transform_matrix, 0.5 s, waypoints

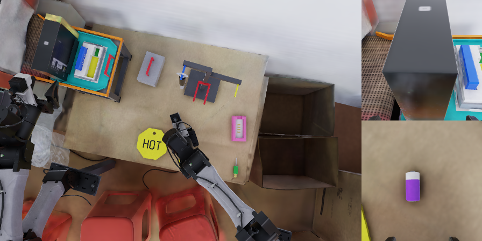R 304 35 60, 41 27 -87, 57 -82 2, 43. L 331 485 259, 91 11 -39, 10 -99 -4, 69. Camera 290 26 1010, 6 2 -100, 28 -96 0
right matrix: 0.712 0.572 0.407 0.304 0.506 -0.820 0.268 0.035 0.486 0.015 -0.874 0.060; gripper: 0.043
left matrix: 0.394 0.101 0.914 0.331 0.002 -0.994 0.109 0.485 0.919 -0.042 -0.392 0.259; gripper: 0.069

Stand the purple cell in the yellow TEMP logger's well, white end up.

right matrix: 0.686 0.604 0.406 0.310 0.510 -0.797 0.324 0.052 0.519 -0.015 -0.855 0.051; gripper: 0.042
left matrix: 0.394 0.101 0.914 0.331 0.002 -0.994 0.109 0.485 0.919 -0.041 -0.392 0.259; gripper: 0.070
